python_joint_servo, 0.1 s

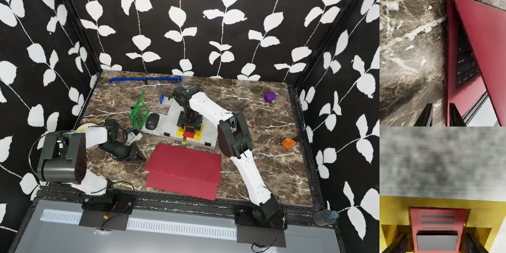R joints 41 141 127 -75 0 49, 364 8 44, 0 0 -100, -15 -99 0, 62. L joints 5 84 33 -44 43 12, 185 203 41, -1 -69 -72, -8 -72 69, 17. Camera -175 -28 909, 54 4 -84, 9 -100 2
right.servo_j([0.714, 2.465, 2.208, -1.304, 0.006, 0.854])
right.gripper.move(0.062)
left.servo_j([0.089, 1.474, 0.577, -0.766, 0.757, 0.207])
left.gripper.move(0.017)

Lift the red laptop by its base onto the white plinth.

right.servo_j([0.689, 2.231, 1.930, -1.213, -0.057, 0.829])
left.servo_j([0.097, 1.420, 0.533, -0.688, 0.780, 0.157])
left.gripper.move(0.016)
